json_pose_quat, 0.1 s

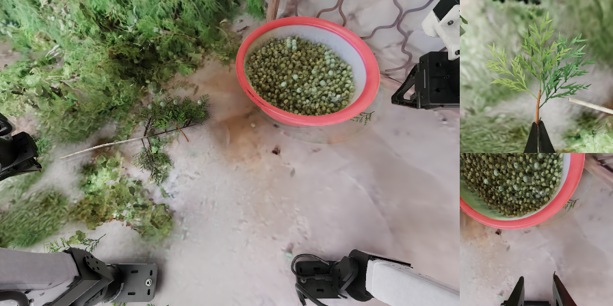R 278 -297 274, 39 1 -92, 1 -100 -1, 28. L 250 454 58, 10 7 -99, 54 -84 0, 0. Camera 54 -4 564, 41 -1 -91, -1 -100 1
{"right": {"position": [0.278, -0.297, 0.274], "rotation": [0.007, -0.980, -0.002, -0.199], "gripper": 0.028}, "left": {"position": [0.250, 0.454, 0.058], "rotation": [0.018, -0.957, -0.283, -0.059], "gripper": 0.000}}

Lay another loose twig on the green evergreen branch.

{"left": {"position": [0.257, 0.459, 0.071], "rotation": [0.023, -0.956, -0.282, -0.079]}}
